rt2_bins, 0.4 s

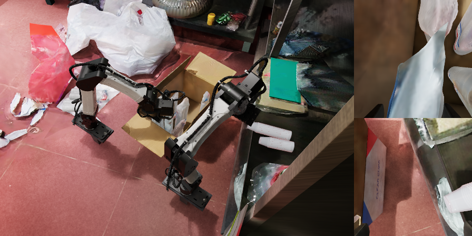R 272 -322 461, 48 0 -88, -2 -100 -1, 94. L 223 50 193, 41 22 -88, 2 -97 -23, 58. Camera -335 -450 1314, 44 30 -84, 57 -82 1

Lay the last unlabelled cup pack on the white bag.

0 128 128 128 128 128 128 0 128 128 127 129 128 128 102
